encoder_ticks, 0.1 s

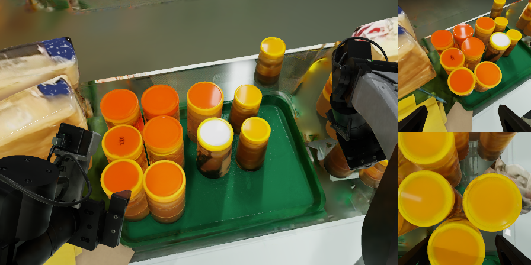R joints -18 97 73 -56 25 71, 299 -397 101, 0 -44 -90, -100 1 0, 80. L joints -37 51 57 -47 -6 -6, 235 84 242, 66 -35 -66, -47 -88 0, 92. Camera 1 -24 728, 52 -10 -85, -18 -98 0
1843,3156,2874,1412,2335,2850,80,1631,2628,2693,1515,1980,1980,92

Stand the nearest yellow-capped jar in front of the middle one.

1840,3185,2896,1414,2324,2841,42,1631,2628,2693,1515,1980,1980,92
